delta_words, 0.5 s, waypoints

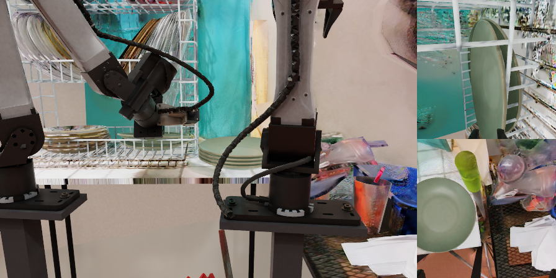R 207 -75 740, 7 89 46, 99 -1 -13, 93. L -131 140 794, 5 43 90, 2 90 -43, 15. Camera 240, 0 21 98, 100 0 0

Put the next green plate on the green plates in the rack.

R right 0 L right 97 down 16 near 133 tipaway 6 cw 29 tipleft 1 open 1
